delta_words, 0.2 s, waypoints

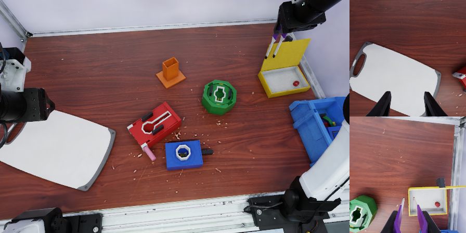R 314 405 483, -4 91 41, 98 -4 18, 30. L -319 420 233, -4 88 47, 100 -1 9, 47. Camera 617, 0 90 44, 100 0 0

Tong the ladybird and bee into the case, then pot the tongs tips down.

R left 143 down 18 near 68 ccw 57 tipleft 4 close 2 L right 1 tipaway 0 open 1
